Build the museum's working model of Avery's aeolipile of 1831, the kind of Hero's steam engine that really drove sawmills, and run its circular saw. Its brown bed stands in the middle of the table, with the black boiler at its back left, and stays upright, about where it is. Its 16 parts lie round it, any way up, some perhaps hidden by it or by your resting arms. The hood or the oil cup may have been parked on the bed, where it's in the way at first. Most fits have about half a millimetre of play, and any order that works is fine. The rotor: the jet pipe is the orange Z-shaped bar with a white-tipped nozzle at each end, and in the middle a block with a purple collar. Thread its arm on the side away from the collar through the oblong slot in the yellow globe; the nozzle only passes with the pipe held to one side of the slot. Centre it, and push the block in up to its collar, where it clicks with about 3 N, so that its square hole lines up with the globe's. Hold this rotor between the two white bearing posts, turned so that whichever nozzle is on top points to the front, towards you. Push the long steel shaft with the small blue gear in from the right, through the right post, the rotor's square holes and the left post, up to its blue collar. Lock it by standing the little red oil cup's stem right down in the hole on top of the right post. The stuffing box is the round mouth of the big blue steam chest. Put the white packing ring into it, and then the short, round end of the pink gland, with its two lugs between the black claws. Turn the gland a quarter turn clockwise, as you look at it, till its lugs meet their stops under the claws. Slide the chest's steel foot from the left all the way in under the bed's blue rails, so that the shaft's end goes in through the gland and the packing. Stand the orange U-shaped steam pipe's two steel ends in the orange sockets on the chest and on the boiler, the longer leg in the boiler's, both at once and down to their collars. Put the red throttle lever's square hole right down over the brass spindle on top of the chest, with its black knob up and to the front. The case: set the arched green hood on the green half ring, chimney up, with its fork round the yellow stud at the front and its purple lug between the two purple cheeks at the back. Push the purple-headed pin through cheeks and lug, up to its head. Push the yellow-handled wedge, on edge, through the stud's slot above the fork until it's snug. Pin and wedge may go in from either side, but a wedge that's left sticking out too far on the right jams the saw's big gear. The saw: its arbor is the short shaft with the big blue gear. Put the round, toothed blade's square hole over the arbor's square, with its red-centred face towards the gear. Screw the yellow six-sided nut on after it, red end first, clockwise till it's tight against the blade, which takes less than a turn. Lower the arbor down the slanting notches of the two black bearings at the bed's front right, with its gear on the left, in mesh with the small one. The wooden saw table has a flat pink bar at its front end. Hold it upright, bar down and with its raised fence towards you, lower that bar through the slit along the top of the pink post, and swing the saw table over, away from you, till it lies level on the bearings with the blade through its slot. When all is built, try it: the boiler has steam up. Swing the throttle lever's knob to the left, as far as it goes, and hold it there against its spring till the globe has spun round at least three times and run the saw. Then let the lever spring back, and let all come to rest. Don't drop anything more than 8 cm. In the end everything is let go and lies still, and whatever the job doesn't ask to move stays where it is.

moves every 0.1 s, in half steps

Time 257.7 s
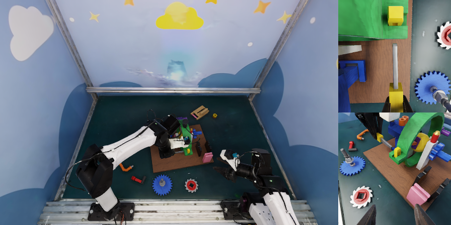C550 R554681328423546545550499587049 L502689342525597505520500402014

hold
L504500501
L507500501
L514502503
L520502506
L521502507
L524502510499500499490
